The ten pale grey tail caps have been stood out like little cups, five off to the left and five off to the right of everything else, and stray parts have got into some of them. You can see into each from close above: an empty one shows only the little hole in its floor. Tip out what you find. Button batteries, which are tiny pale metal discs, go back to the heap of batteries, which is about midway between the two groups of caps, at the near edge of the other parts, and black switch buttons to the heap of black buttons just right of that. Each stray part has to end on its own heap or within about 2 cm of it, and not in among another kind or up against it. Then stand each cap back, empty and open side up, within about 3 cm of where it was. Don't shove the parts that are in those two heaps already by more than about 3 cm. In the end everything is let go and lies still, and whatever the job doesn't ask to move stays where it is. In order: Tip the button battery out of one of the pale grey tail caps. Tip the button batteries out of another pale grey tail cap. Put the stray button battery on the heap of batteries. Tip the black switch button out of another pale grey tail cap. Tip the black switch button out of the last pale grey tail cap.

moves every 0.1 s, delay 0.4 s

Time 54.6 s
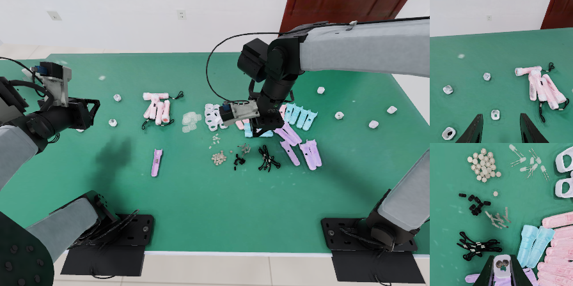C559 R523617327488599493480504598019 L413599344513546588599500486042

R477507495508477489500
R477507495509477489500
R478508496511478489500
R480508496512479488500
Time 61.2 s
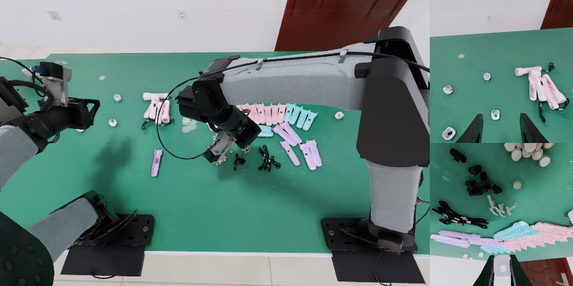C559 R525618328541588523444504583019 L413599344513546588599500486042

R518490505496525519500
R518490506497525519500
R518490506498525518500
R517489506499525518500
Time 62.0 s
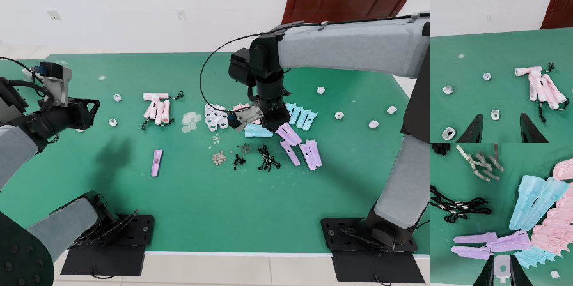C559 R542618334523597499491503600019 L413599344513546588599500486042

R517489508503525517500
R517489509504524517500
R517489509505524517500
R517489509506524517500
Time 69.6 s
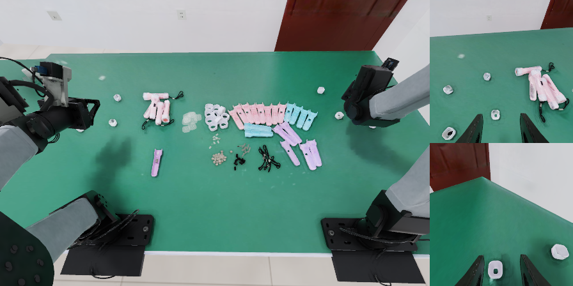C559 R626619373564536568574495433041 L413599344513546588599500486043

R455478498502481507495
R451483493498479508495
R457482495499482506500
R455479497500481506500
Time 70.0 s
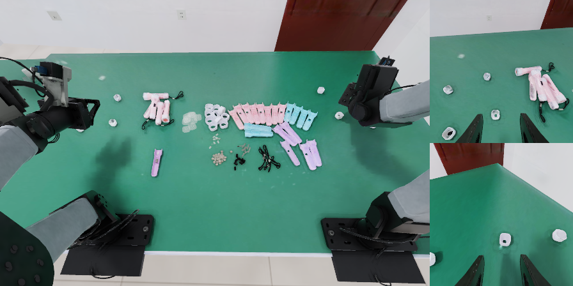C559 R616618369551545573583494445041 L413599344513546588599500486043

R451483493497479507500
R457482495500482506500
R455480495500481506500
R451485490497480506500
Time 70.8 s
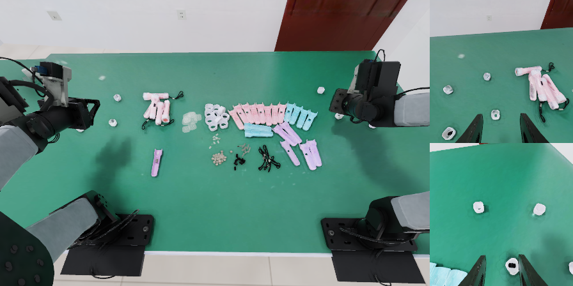C559 R598619360525564573596496471037 L413599344513546588599500486043

R456472501502482505500
R452472498500480505500
R458473500501483504500
R455472499501482504500
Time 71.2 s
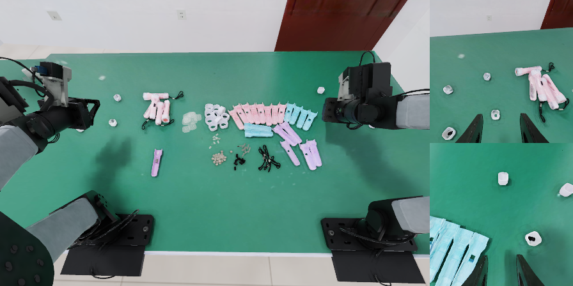C559 R587622353511575566599496488033 L413599344513546588599500486043

R452474496499481504500
R458474499501483504500
R456474498501482504495
R453477493498481503495
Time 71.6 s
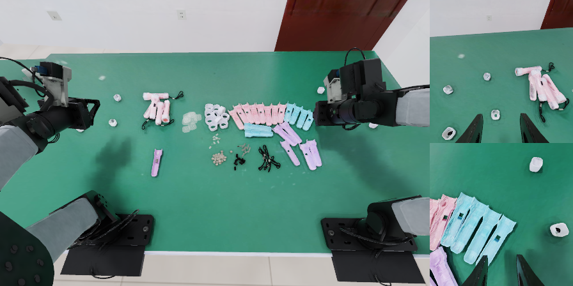C559 R578622349501581559600496503033 L413599344513546588599500486043

R458478496499484503500
R456480495498483503500
R453483491496481502500
R458484493498484503500
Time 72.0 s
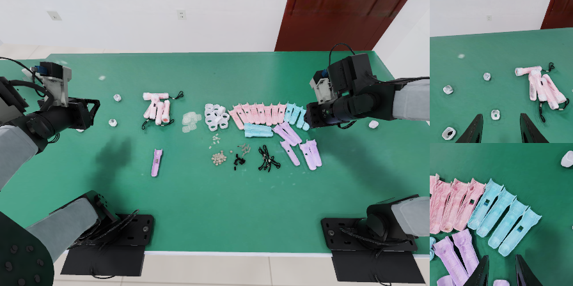C559 R568620344493586550598497519029 L413599344513546588599500486043

R456483493497483502500
R453484489495482501500
R458484492498484502500
R457484491497483502495
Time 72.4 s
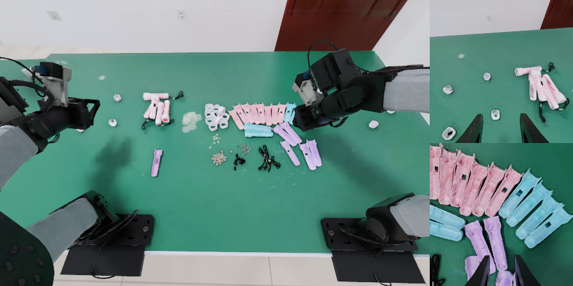C559 R559620340488590541595498532029 L413599344513546588599500486043

R454485487495482500495
R457485491497484502500
R456485489497483501500
R454485486496482500500
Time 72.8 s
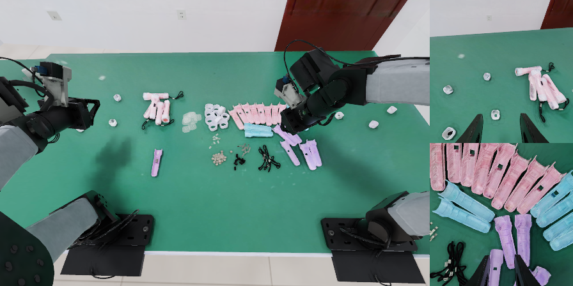C559 R550620336487595529588498547027 L413599344513546588599500486043

R458485489498484501500
R457486487497484500500
R455486484495483499500
R458487487497485501500
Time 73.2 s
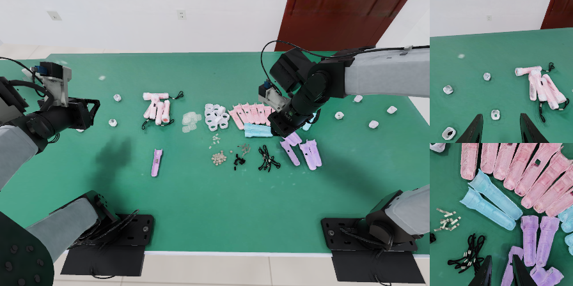C559 R540620331488598517579498561024 L413599344513546588599500486043

R457489486497484500495
R457490485497484499495
R457491487498484500500
R464496491499488501500
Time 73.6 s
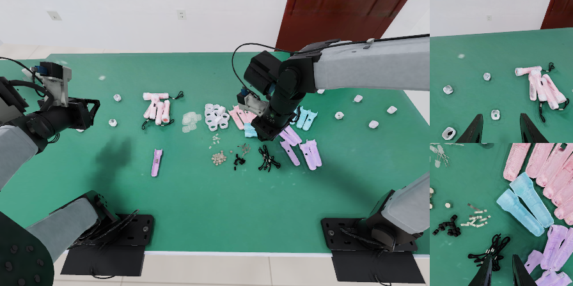C559 R529620327492599508569499573024 L413599344513546588599500486043

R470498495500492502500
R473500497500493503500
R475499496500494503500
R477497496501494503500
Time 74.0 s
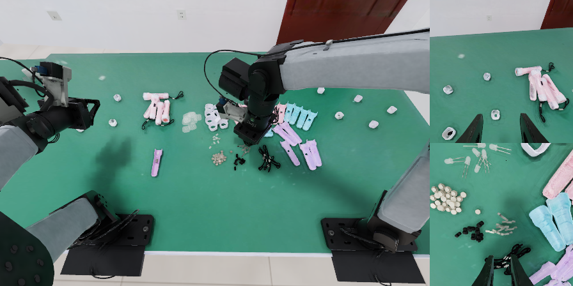C559 R521622324498600502559500581020 L413599344513546588599500486043

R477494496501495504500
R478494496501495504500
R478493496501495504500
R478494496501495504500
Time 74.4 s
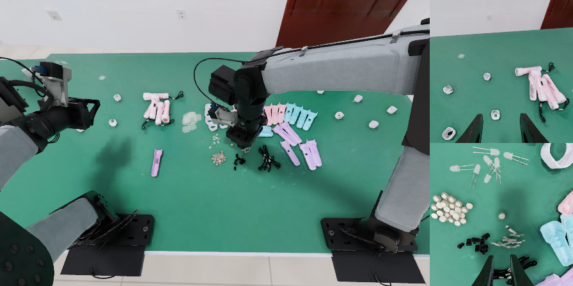C559 R518626324500600500556500583020 L413599344513546588599500486043

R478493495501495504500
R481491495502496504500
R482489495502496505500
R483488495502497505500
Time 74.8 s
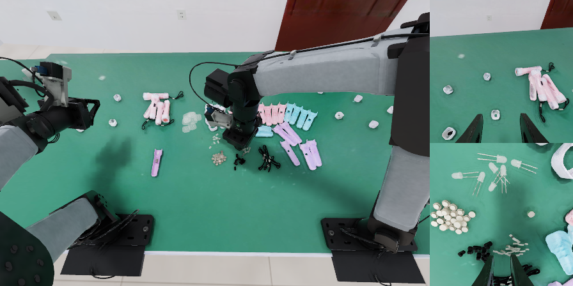C559 R516628324501600499554500584020 L413599344513546588599500486043

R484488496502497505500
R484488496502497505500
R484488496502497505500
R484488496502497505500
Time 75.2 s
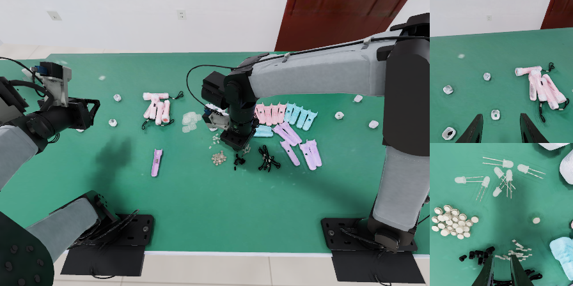C559 R515629324502600499553500585020 L413599344513546588599500486043

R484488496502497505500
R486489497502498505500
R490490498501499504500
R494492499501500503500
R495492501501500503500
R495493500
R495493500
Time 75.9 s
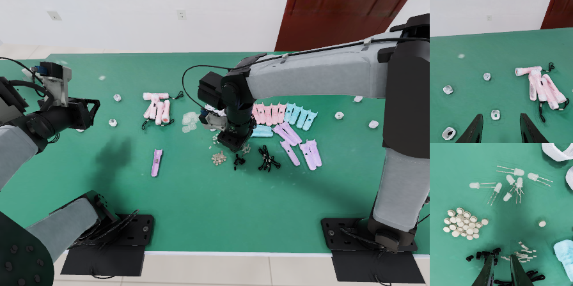C559 R512628323500600499551500586020 L413599344513546588599500486043

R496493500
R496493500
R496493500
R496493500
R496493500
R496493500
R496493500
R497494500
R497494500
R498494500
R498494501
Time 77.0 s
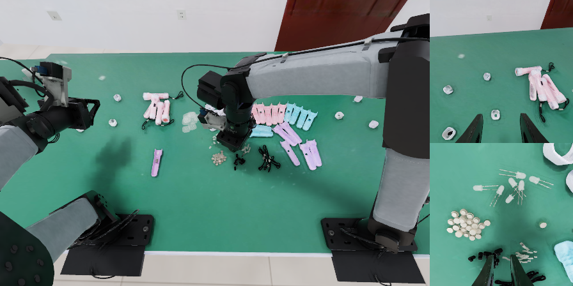C559 R512628323499600499551501586020 L413599344513546588599500486043

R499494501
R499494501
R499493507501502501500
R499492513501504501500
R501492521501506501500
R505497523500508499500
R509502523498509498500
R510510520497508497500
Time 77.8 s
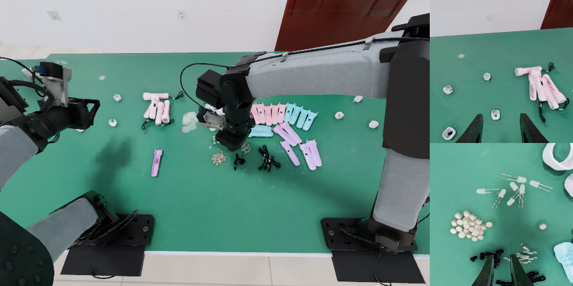C559 R509625324497600501551501586020 L413599344513546588599500486043

R509513516497507497500
R509514512497506497500
R509513510497506497500
R508513510497506497500
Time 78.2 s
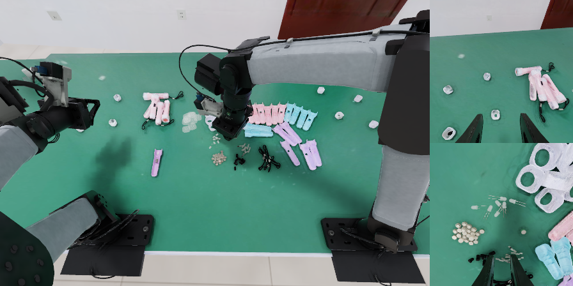C559 R508622331494600503555501584020 L413599344513546588599500486043

R508513511497507497500
R509513511497507497500
R509513508497506497500
R509511505497505497500
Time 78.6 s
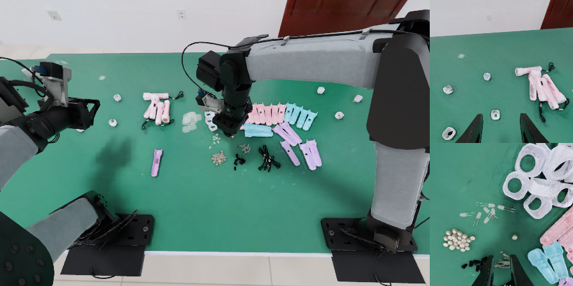C559 R508623334494600503557501582020 L413599344513546588599500486043

R509510503497504497500
R509510503497504497500
R509510503497504497500
R509510503497504497500
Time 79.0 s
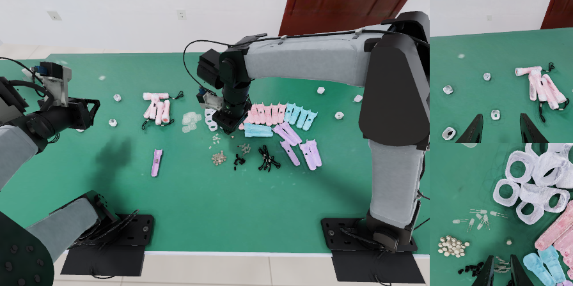C559 R509624336494600503559501581020 L413599344513546588599500486043

R509511502497504497500
R509511502497504497500
R507509502498504497500
R506507501498503497500
R506507501498503498500
R505507501499502498500
R505507501499502498500
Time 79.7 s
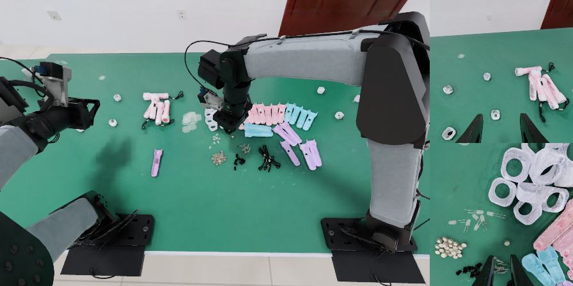C559 R509625337495600502560501580020 L413599344513546588599500486043

R506507500498502498500
R506507500498502498500
R506507500498502498500
R506507500498502498500
R506507500498503498500
R505506500499502498500
R504505500
R504504499
R504504499
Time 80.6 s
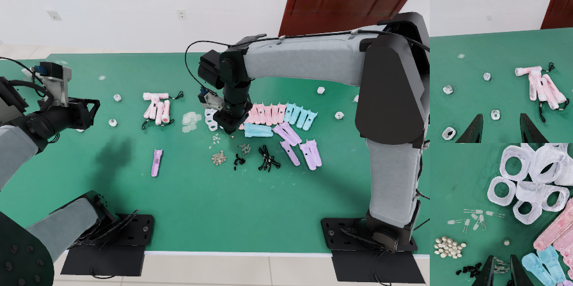C559 R510625337496600502560501580020 L413599344513546588599500486043

R504504499
R504504499
R504504499
R504504499
R504507500
R504509501498501498500
R505513501498501497500
R505515501497501497500
R504512501498501497500
R503510501
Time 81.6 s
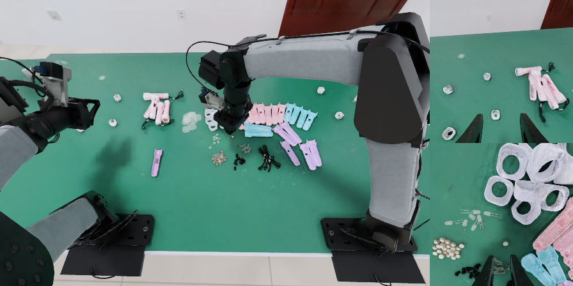C559 R510626337496600501561501579020 L413599344513546588599500486043

R502509502
R502507501499500499500
R502509501
R502510502
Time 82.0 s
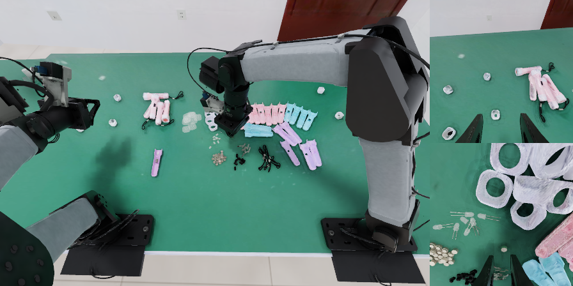C559 R511630337499600499561502579020 L413599344513546588599500486043

R501508502499501499500
R501507502
R501505502
R500503502
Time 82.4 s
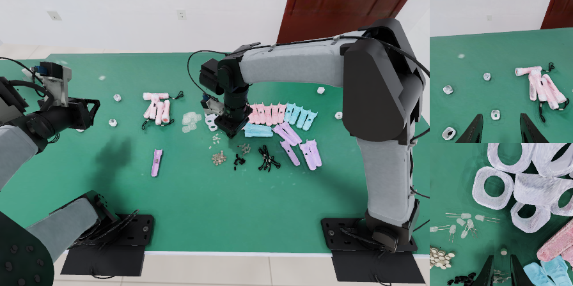C559 R511631337500600498562502579020 L413599344513546588599500486043

R500502502
R500502502
R500502502
R500502502
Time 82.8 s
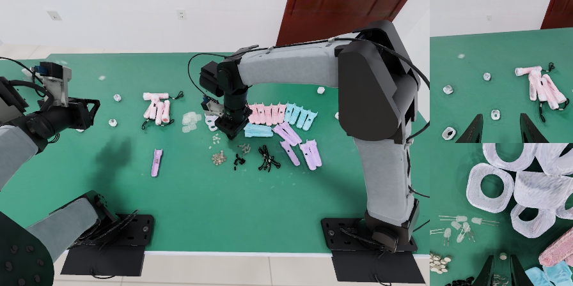C559 R512632337501600497562502579020 L413599344513546588599500486043

R500502502
R500502502
R499502501
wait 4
R500501500
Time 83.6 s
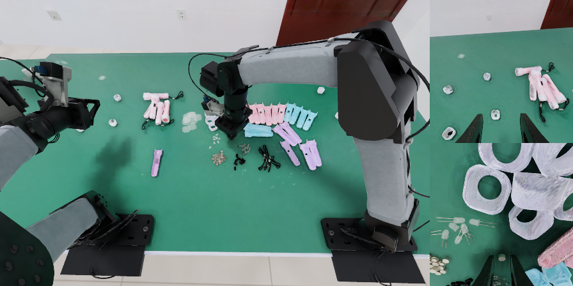C559 R512633337501600497562502579020 L413599344513546588599500486043

R500502500
R500502500
R501502499
R501502499
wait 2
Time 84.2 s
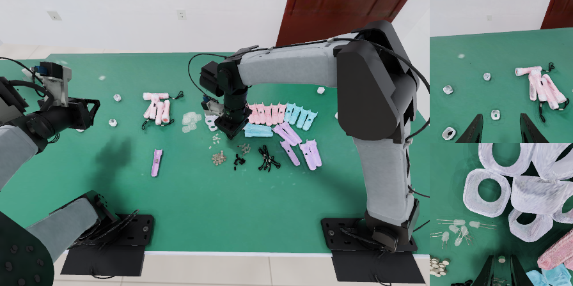C559 R511633338500600498562502579020 L413599344513546588599500486043

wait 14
R501502499
R501503499
R501503499
R501503499
R501502499
R501502499
R501502499
R501502499
R501502499
R501503499
R501501499500499499495
R501500499500499499495
R500500499500499499495
R500500499500499500495
R500500499500499500495
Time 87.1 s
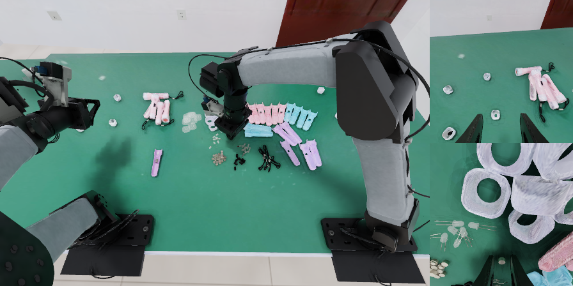C559 R512633338500600498562502578018 L413599344513546588599500486043

R500500498500499500495
R499500498500499500495
R499500497499499500495
R499500497499499500495
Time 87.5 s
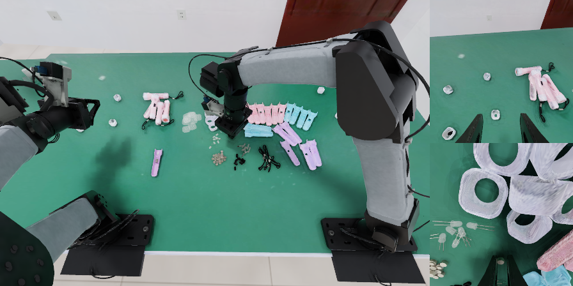C559 R512633338501600498562501578011 L413599344513546588599500486043

R499500497499499500495
R499500497500499500495
R499500497499499500508
R499500498
